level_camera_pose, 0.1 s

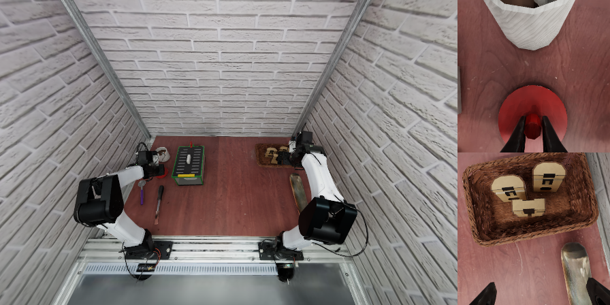R 331 620 437, 8 89 45, 99 -1 -16, 94. L -427 775 468, -8 86 51, 99 -1 17, 19. Camera 810, 1 78 62, 100 -1 0
R583655359508589545599499484094 L393694367492586551599499517019

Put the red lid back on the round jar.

R583655359508589545599499484095 L393695367492586550599500516008
